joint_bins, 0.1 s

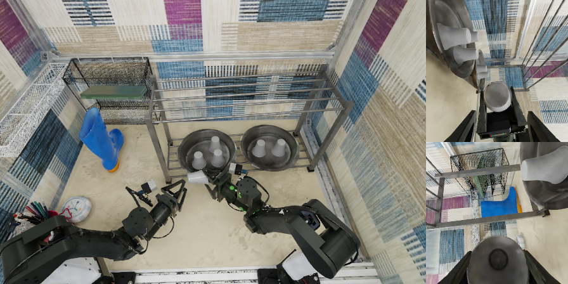R joints 35 85 23 59 -15 94, 306 -39 178, 64 76 -6, -12 2 -99, 60. L joints -54 81 14 69 -18 -86, 258 43 184, 81 -58 1, -4 -3 100, 59. Camera -111 -64 885, 63 0 -78, -2 -100 -1

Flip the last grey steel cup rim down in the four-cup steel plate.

128 128 128 128 128 128 148 128 128 128 128 128 128 161
